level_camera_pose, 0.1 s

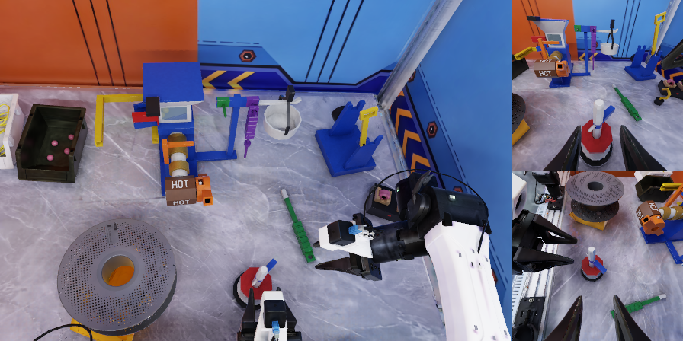R 203 629 212, -76 65 0, -4 -5 100, 35. L 111 684 153, -1 23 97, 100 -5 2, 45. Camera 847, 12 85 51, 99 -14 0
R551657303424565500496495600035 L528671288499523597600495502045

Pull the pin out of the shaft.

R550657301424565497496500600036 L526672288497517598600502503044
